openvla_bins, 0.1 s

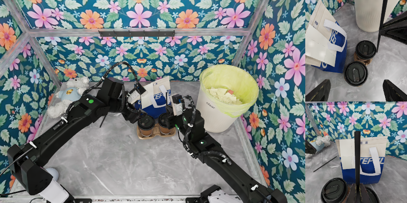R 68 28 774, -45 -53 72, 89 -34 31, 6. L -56 27 766, 65 9 75, 52 67 -53, 82. Camera 895, 0 -62 -78

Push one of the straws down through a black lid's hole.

128 129 131 131 127 129 0 128 128 128 128 128 128 231
